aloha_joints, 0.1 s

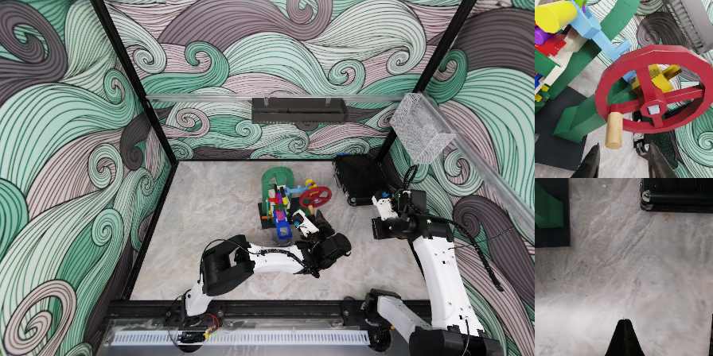R joints -10 59 61 -65 -8 -16, 233 -320 198, 47 6 -88, 13 -99 0, 0. L joints -74 117 79 5 -68 -79, 285 -118 182, 98 -4 -19, 11 -67 74, 41. Camera -126 57 887, 64 0 -76, 0 -100 0
[-1.293, 2.038, 1.384, 0.088, -1.192, -1.380, 0.44, -0.174, 1.028, 1.060, -1.142, -0.147, -0.272, 0.00]

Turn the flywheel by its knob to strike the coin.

[-1.293, 2.062, 1.385, 0.081, -1.223, -1.370, 0.45, -0.179, 1.037, 1.039, -1.125, -0.151, -0.289, 0.00]
